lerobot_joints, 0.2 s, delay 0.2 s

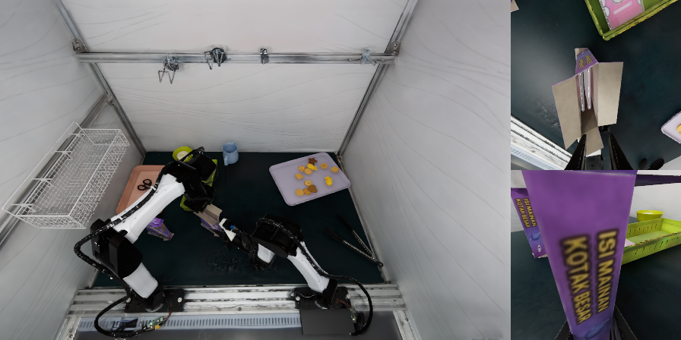R joints 56 132 39 87 -1 0, 263 97 46, 54 83 -12, 84 -54 0, 27. L joints -32 97 94 -78 0 -88, 288 130 203, 12 -9 -99, 83 -54 15, 21. Camera -125 -41 927, 63 -2 -78, -2 -100 1
{"right_j1.pos": 56.2, "right_j2.pos": 132.4, "right_j3.pos": 38.6, "right_j4.pos": 86.8, "right_j5.pos": -0.7, "right_j6.pos": -0.3, "right_grip.pos": 28, "left_j1.pos": -32.2, "left_j2.pos": 97.1, "left_j3.pos": 94.3, "left_j4.pos": -78.3, "left_j5.pos": 0.2, "left_j6.pos": -87.6, "left_grip.pos": 22}

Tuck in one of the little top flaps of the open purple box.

{"right_j1.pos": 56.2, "right_j2.pos": 132.4, "right_j3.pos": 38.6, "right_j4.pos": 86.8, "right_j5.pos": -0.7, "right_j6.pos": -0.3, "right_grip.pos": 22, "left_j1.pos": -23.7, "left_j2.pos": 101.8, "left_j3.pos": 97.4, "left_j4.pos": -77.8, "left_j5.pos": 18.6, "left_j6.pos": -77.5, "left_grip.pos": 11}
